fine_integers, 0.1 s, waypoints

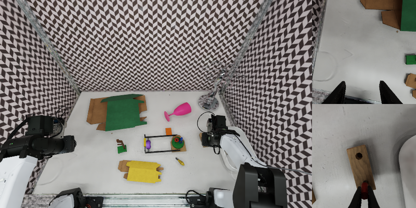R 291 -341 53, 33 -4 -94, -12 -99 0, 11. L 212 350 197, 39 9 -92, 21 -98 0, 51. Camera -42 -53 797, 64 0 -77, 0 -100 -1
29078,-34144,5267,30706,-1822,5303,1080,21180,35033,19688,-30137,-3167,-6328,5126

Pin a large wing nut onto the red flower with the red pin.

29080,-34143,5566,30657,-1807,5306,0,21164,35083,19682,-30116,-3235,-6363,5013
